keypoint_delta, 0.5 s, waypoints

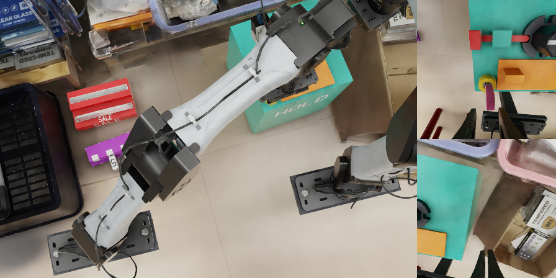R 286 835 378, -8 99 12, 83 0 55, 5. L 124 845 238, 0 100 -1, 94 0 35, 27. Camera 1157, 0 99 17, 100 0 0

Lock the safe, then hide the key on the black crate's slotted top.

R500500500504500502496500497 L500529500500501500500500500
